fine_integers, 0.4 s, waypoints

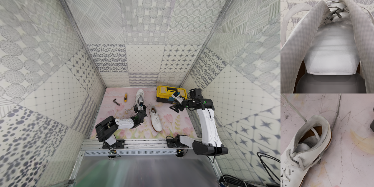R 252 -236 324, 44 49 -75, 74 -67 0, 90. L 327 55 195, 99 1 -15, -1 -100 -10, 72. Camera -101 65 913, 63 -2 -78, -1 -100 1
25212,-23591,32392,-24662,-10907,-9323,8963,32739,5453,19496,-23295,1088,-19990,7172

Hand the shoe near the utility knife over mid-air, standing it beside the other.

25241,-23637,32332,-24704,-10851,-9281,9074,30601,6190,29329,-22555,-521,-20957,3130
